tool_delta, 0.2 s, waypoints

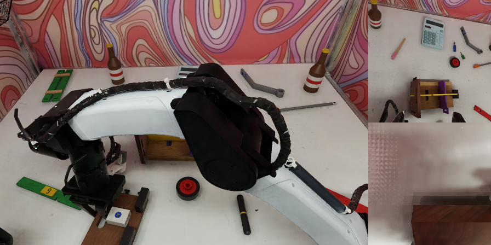R -186 481 244, -3 98 -21, 98 -1 -22, 19. L -198 73 428, 35 67 66, 92 -36 -12, 41. Camera 495, -2 68 74, 100 3 0

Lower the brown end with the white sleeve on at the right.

R498497503502500499501 L500500500500500500501
